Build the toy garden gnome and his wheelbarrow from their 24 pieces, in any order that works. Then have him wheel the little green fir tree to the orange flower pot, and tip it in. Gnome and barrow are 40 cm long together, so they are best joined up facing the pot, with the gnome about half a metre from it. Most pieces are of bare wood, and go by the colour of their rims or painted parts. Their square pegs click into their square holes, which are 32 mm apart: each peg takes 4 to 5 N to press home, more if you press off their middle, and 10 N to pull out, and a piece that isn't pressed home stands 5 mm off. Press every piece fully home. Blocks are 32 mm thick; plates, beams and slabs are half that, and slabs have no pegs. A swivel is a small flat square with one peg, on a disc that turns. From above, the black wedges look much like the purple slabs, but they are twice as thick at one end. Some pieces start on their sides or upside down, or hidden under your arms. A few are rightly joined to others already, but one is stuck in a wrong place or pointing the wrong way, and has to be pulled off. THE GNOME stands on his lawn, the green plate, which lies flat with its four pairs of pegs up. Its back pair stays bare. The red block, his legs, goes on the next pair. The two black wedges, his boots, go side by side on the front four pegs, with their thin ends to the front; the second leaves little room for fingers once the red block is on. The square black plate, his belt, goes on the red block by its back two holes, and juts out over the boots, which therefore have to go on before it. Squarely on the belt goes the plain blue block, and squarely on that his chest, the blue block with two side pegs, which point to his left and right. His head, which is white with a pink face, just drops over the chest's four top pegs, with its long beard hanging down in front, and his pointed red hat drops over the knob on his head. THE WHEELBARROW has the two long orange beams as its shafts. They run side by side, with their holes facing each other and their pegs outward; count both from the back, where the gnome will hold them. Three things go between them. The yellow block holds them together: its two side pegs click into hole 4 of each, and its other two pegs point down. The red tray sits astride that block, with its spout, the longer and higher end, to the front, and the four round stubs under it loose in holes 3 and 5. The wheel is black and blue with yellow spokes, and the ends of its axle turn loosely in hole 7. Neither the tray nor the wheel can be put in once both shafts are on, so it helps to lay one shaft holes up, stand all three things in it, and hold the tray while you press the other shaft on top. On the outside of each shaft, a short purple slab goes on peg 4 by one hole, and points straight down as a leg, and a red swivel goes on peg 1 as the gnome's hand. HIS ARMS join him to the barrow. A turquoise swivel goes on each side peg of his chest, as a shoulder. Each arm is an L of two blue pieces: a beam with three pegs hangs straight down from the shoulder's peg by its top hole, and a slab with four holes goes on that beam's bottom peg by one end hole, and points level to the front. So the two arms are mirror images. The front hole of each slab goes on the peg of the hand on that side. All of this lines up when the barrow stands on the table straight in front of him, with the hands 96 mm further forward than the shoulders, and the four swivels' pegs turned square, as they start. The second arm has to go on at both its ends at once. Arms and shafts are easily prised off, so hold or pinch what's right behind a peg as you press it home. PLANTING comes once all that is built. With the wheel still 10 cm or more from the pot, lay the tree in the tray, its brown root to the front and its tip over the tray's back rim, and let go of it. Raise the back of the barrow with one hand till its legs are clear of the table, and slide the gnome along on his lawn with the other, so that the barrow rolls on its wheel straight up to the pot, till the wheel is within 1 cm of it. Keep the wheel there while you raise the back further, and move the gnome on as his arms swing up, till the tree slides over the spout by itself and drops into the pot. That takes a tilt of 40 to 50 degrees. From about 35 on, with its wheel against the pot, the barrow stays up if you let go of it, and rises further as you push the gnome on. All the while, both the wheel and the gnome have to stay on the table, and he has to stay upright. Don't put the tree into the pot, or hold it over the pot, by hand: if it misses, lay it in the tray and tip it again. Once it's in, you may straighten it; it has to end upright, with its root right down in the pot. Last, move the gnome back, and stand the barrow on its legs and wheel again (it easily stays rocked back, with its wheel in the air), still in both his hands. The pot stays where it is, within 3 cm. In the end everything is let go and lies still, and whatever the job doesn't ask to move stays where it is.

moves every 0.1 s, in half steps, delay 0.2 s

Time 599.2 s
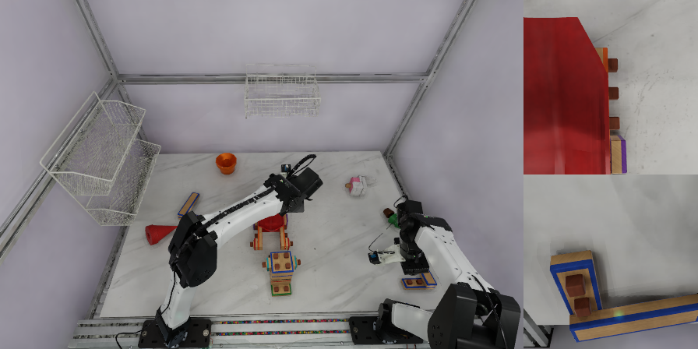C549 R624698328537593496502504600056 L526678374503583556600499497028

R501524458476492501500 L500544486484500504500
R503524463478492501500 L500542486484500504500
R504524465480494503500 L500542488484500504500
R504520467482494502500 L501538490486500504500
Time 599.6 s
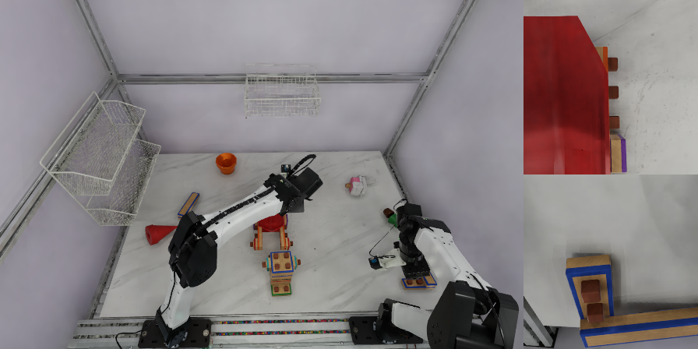C549 R624700325537593493500507600056 L526678374503583555600498497028

R500514470482494502500 L501534494490500503500
R499510474484494502500 L501530496490500503500
R499508474484496502500 L499530496493500505500
R496508472484496502500 L499528496493500505500
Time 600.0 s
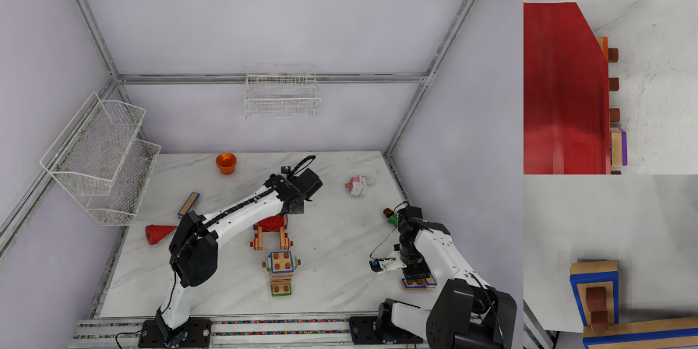C549 R625702325537593492499508600056 L526680373503585553600498497028

R496508470482496502500 L499530496493500505500
R496508470482496502500 L499530496493500505500
R496508470482496502500 L499530496493500505500
R496508470482496502500 L500530498493500505500
R496508470482496502500 L499528496493500505500
R496508470482496502500 L499526496492500503500
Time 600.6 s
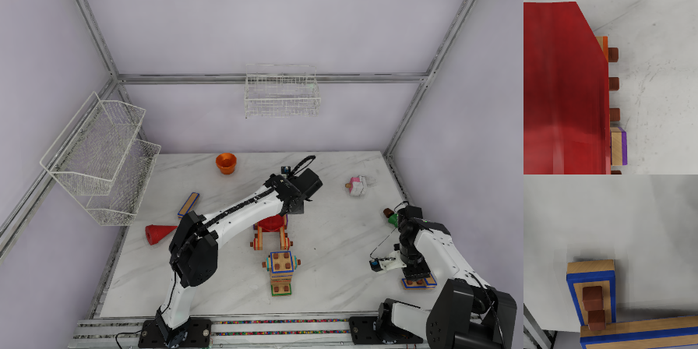C549 R625702325537592493499508600056 L526680373503585553600498497028

R496506470484496502500 L499520496494500503500
R497504476488498502500 L502518498
R498502484492498501500 L500518498
R499500490 L500518498
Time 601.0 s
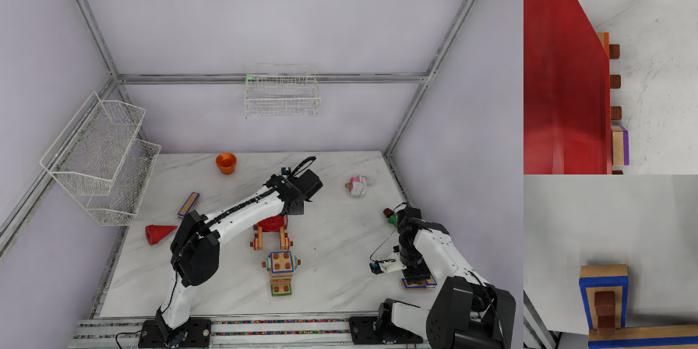C549 R625703323537592489498513599056 L526681373502585552600499497028

R499500490 L500518498
R499500490 L500518498
R499500490 L500518498
R499500490 L500516498
R499500490 L500512498
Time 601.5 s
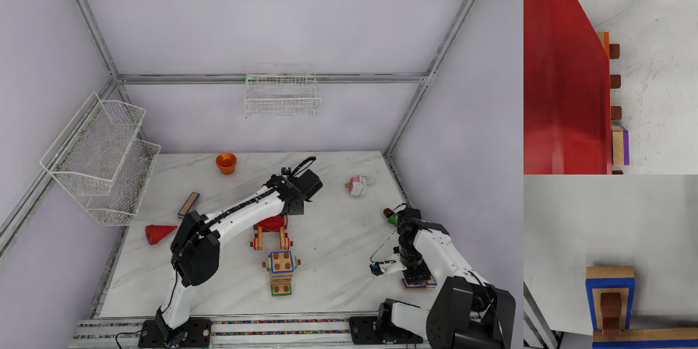C549 R625703322537592488497514599056 L526682373502585552600500497028

R499500492 L500506498
R499500494
hold
hold
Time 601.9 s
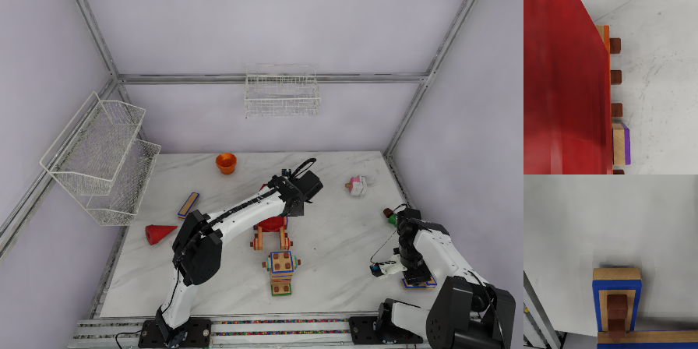C549 R625703321537592487497515599056 L526683372501586551600500497028

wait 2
R506520501
R510536501
R512540502
R513538510
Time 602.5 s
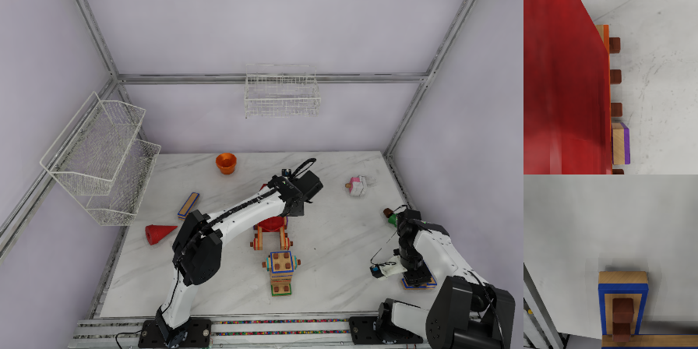C549 R625705320536592485497517599056 L527683372501586550600500497028

R514532516506498497500
R514528516506498497500
R512524517506498497500
R510516517508500497500
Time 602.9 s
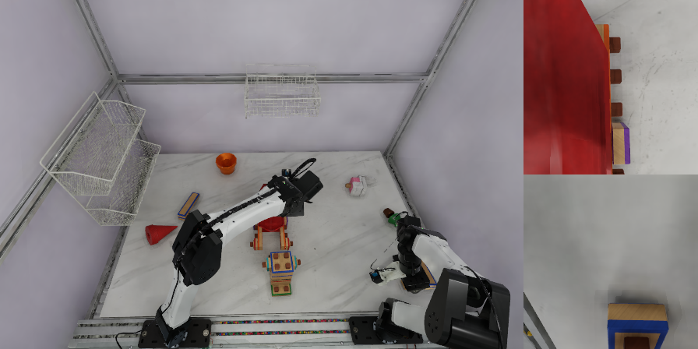C549 R626711318536592483498519598056 L527683372501586550600500497028

R510514515508500497500
R510516513506500497500
R509518511
R509520511
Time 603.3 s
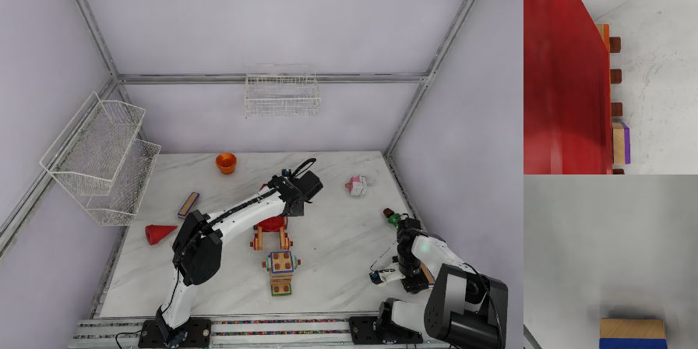C549 R627713318536592484498518598056 L526683372501586550600500497028

R508514513
R506508513
R506504513
R505502511
